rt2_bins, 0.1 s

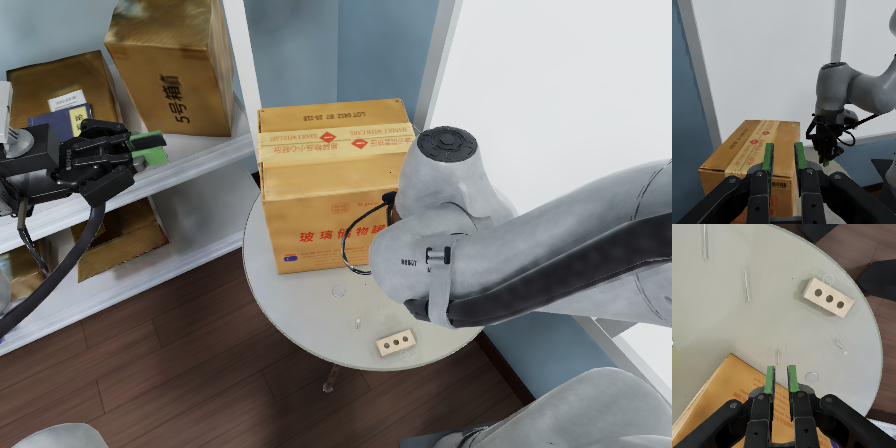R 333 -188 134, 2 0 -100, -64 77 -1, 16. L 432 161 420, 13 -99 0, -99 -13 0, 25. Camera 8 2 838, 54 -11 -84, -18 -98 1

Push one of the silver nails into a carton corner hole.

0 131 130 124 128 128 125 209 128 128 128 128 128 128 184
